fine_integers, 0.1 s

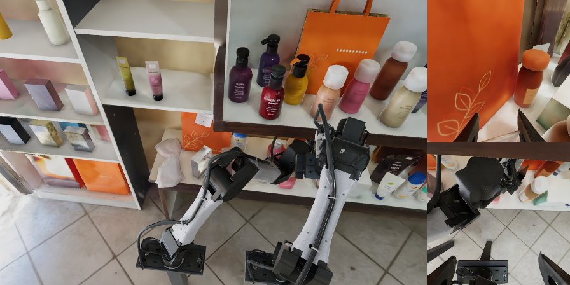R 191 -225 312, 49 -2 -87, 1 -100 3, 92. L 422 -302 139, 70 -68 -23, -69 -72 0, 41. Camera -287 19 955, 65 7 -76, 11 -99 1
19082,-22507,31172,30102,257,7920,9180,42233,-30179,13874,19966,-8048,15819,4072

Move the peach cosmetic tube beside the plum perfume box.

19094,-22508,31195,30094,251,7940,9180,42223,-30162,14522,19781,-7980,15985,3525
